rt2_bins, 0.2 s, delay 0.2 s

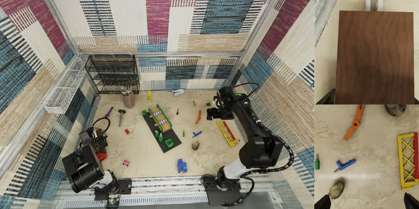R 327 -315 189, 20 0 -98, -1 -100 0, 94. L 258 453 16, 48 19 -86, 38 -92 0, 82. Camera -111 61 889, 62 -2 -78, -3 -100 0

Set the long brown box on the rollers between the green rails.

0 128 128 128 128 128 128 0 128 128 128 128 128 128 33
